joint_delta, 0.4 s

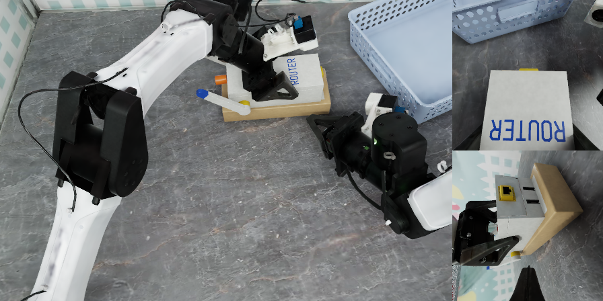R joints 26 115 36 61 -13 81, 401 -70 67, 74 60 -31, -17 -27 -95, 0. L joints -25 147 131 -49 35 52, 492 -22 74, 9 -67 -74, -99 -12 -1, 73. Camera -1 5 713, 47 11 -88, 6 -99 -9

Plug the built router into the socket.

L501499495497497499519
